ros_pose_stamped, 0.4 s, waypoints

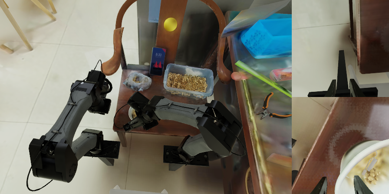R 144 -5 38, 17 13 -98, 82 53 21, 39. L 156 199 97, 13 0 -99, -9 -100 -1, 20. Camera -174 -16 847, 49 2 -87, 8 -100 2
right_pose: {position: {x: 0.1436, y: -0.0047, z: 0.0379}, orientation: {x: 0.473, y: 0.875, z: 0.097, w: 0.046}}
right_gripper: {position: 0.0386}
left_pose: {position: {x: 0.1556, y: 0.1993, z: 0.0972}, orientation: {x: -0.997, y: 0.046, z: -0.067, w: 0.002}}
left_gripper: {position: 0.0205}

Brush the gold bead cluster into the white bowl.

right_pose: {position: {x: 0.1380, y: -0.0107, z: 0.0622}, orientation: {x: 0.473, y: 0.875, z: 0.092, w: 0.046}}
right_gripper: {position: 0.0390}
left_pose: {position: {x: 0.1556, y: 0.1995, z: 0.0972}, orientation: {x: -0.997, y: 0.046, z: -0.067, w: 0.002}}
left_gripper: {position: 0.0215}
